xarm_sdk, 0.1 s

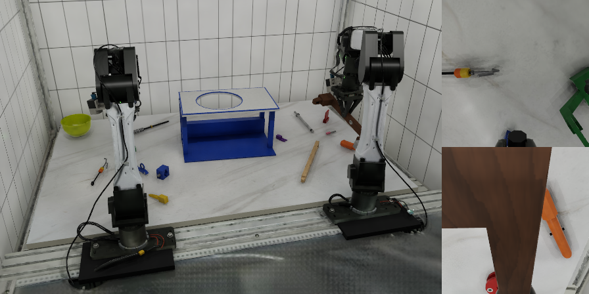R 308 -400 147, 0 0 -100, 14 -99 0, 12. L 395 325 110, 8 25 -97, 88 -47 -5, 11. Camera -759 259 685, 85 -19 -49, -22 -98 0
right.set_servo_cartesian([308.4, -399.6, 147.3, -179.9, 0.1, 7.9])
right.set_gripper_position(110)
left.set_servo_cartesian([394.5, 325.2, 109.8, -177.1, -14.9, 61.5])
left.set_gripper_position(102)

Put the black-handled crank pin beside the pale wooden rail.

right.set_gripper_position(0)
left.set_servo_cartesian([382.9, 289.2, 131.0, -180.2, -15.0, 53.4])
left.set_gripper_position(1)
